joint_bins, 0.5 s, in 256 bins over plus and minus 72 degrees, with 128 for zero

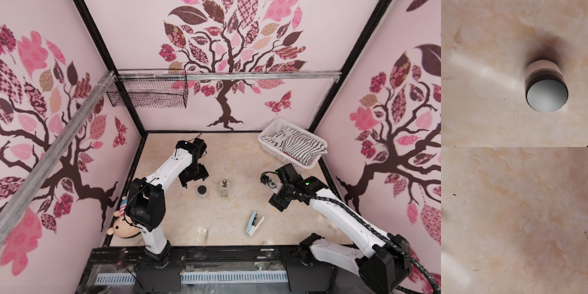R joints 26 65 51 -56 3 -27, 221 -204 135, 32 11 -94, 76 -62 19, 82. L joints -23 102 87 -76 0 -50, 296 176 132, -2 2 -100, 45 -89 -3, 82. Camera -116 58 897, 63 -1 -77, -1 -100 0

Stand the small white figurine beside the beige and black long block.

77 151 147 117 148 65 228 132 125 127 128 129 130 228
